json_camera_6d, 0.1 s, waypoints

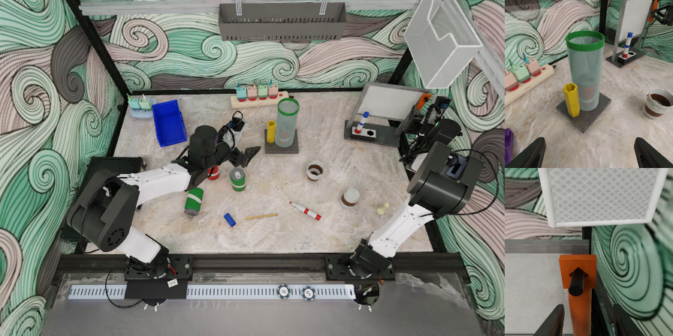R 564 -195 899, 21 -81 55, 98 16 -13, 44. L -11 -87 859, 73 -38 57, 64 66 -40, 80. Camera 876, -2 -51 -86
{"right": {"position": [0.564, -0.195, 0.899], "rotation": [-0.016, -0.563, -0.827, 0.978, 0.163, -0.130], "gripper": 0.044}, "left": {"position": [-0.011, -0.087, 0.859], "rotation": [0.222, -0.654, -0.723, 0.641, 0.657, -0.396], "gripper": 0.080}}

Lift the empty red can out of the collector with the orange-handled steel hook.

{"right": {"position": [0.560, -0.200, 0.910], "rotation": [0.006, -0.584, -0.812, 0.980, 0.165, -0.111], "gripper": 0.044}, "left": {"position": [-0.011, -0.087, 0.859], "rotation": [0.222, -0.653, -0.724, 0.640, 0.658, -0.397], "gripper": 0.080}}
